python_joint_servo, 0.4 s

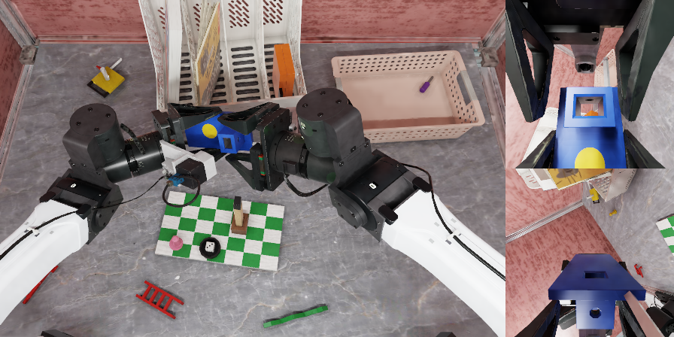R joints 39 85 73 -12 -22 106, 317 35 291, 41 82 -39, -54 -13 -83, 61. L joints -17 81 49 21 45 65, 345 60 262, 43 -89 -15, -54 -12 -83, 64. Camera 12 -6 847, 42 1 -91, 2 -100 -1
right.servo_j([0.681, 1.489, 1.267, -0.206, -0.391, 1.848])
right.gripper.move(0.061)
left.servo_j([-0.302, 1.416, 0.852, 0.365, 0.783, 1.142])
left.gripper.move(0.064)

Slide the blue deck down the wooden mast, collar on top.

right.servo_j([0.681, 1.489, 1.267, -0.211, -0.391, 1.850])
right.gripper.move(0.060)
left.servo_j([-0.301, 1.411, 0.853, 0.372, 0.788, 1.143])
left.gripper.move(0.023)
